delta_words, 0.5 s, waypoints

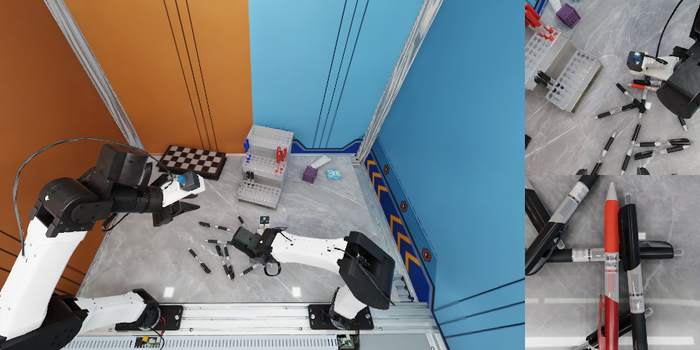R 9 804 321, 3 91 41, 100 -3 -1, 23. L -170 473 314, 63 68 39, 26 29 -92, 28. Camera 878, 0 76 65, 100 0 0

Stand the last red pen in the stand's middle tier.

R left 3 down 48 near 4 tipaway 1 tipleft 1 open 1 L right 0 tipaway 0 open 1
